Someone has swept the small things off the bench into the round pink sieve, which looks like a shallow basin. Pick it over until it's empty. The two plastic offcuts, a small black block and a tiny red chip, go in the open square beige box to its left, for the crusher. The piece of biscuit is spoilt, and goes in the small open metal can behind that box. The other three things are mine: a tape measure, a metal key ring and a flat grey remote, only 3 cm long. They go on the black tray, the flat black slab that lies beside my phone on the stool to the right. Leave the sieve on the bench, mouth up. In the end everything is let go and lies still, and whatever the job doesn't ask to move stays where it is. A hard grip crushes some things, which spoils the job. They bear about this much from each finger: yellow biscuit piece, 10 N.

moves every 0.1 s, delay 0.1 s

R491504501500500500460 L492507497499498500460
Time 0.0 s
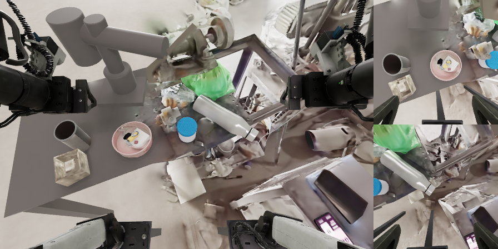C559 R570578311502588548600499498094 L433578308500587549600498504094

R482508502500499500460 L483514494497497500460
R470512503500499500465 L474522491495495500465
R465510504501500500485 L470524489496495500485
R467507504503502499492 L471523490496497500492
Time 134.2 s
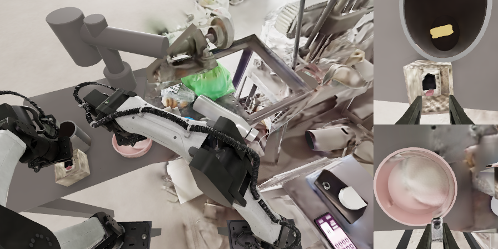C559 R459630314493596529593496535014 L399630295479595522592512536035

R530479499503497506500 L500487500
R528479501504497507500 L499488501
R528478501505497508500 L499488502
R526477501505497508500 L499488502
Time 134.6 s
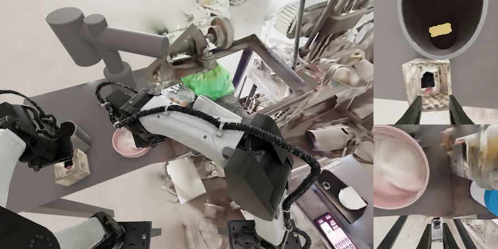C559 R474629311496596526594495535014 L400629295479596521592512537035

R527478501505497508500 L499489502
R528479501505497508500 L500494500
R528481500504497507500 L500498499
R529482501504497507500
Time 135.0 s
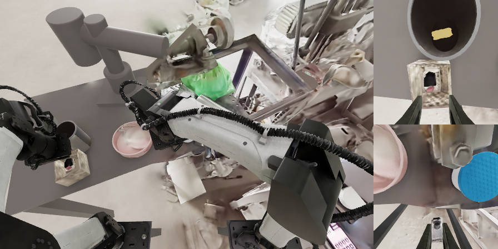C559 R488628308495597525594496534014 L399626295477595522592513537035

R528482501504497507500
R529484500504497506500
R529484499504497506500
R530484499504496506500
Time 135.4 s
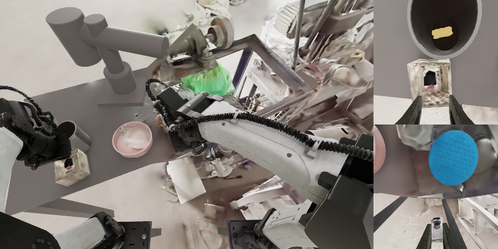C559 R502627306495597524594497533014 L399626295477595522592513538035

R530485499504496505500
R531485500504496505500
R532486498504495504500
R533488497503495503500
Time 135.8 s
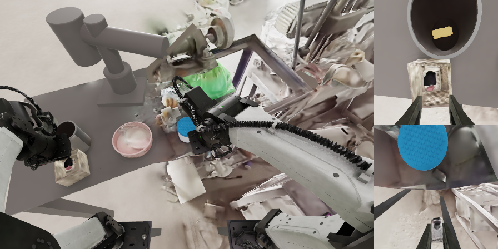C559 R515625304493597524595499532014 L399626295477595522592513538035

R534488495503495503500
R535489494502494503500
R535490493501494502500
R535491493501494502500
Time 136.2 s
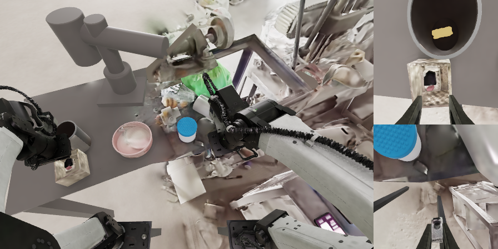C559 R529624302493597525595500531014 L399626295477595522592513538035

R535492492501493502500
R535493492501493502500
R535493492502493502500
R534494492502492502500
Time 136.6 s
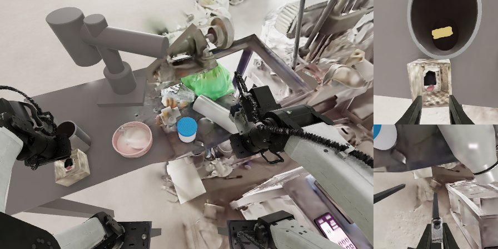C559 R543624300493597523596500529014 L399626295477595522592513538035

R534495493503492502500
R534496494503491502500
R534497495503491502500
R533497496504491502500
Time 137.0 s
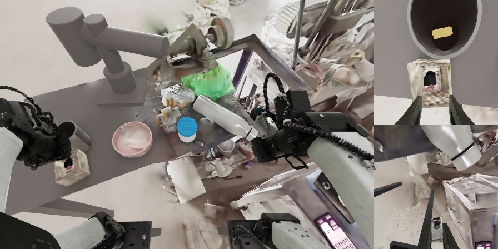C559 R558626297493597522596501528014 L399626295477595522592513538035

R533498496504490501500
R533500497504490501500
R533501498504490502500
R534504499504491502500
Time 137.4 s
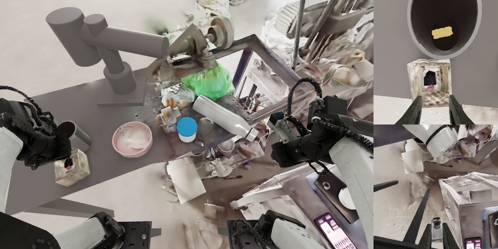C559 R571627294493597522596501527014 L399626295477595522592513538035

R535505500504491502500
R535504502506491501500
R537504505507491501500
R540503508508491500500
